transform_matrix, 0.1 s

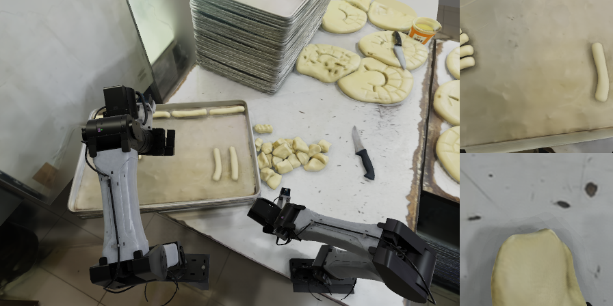R 143 -104 33, 31 -11 -94, -21 -98 4, 53. L 273 269 318, 48 -1 -88, 0 -100 1, 95. Camera -99 45 894, 52 3 -86, 3 -100 -1
right matrix: 0.927 -0.210 0.312 0.143 -0.185 -0.977 -0.108 -0.104 0.327 0.042 -0.944 0.033; gripper: 0.053
left matrix: 0.877 -0.003 0.480 0.273 0.004 -1.000 -0.013 0.269 0.480 0.013 -0.877 0.318; gripper: 0.095

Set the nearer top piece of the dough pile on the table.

right matrix: 0.911 -0.213 0.354 0.150 -0.202 -0.977 -0.068 -0.094 0.361 -0.009 -0.933 0.022; gripper: 0.051
left matrix: 0.877 -0.003 0.480 0.273 0.003 -1.000 -0.013 0.269 0.480 0.013 -0.877 0.318
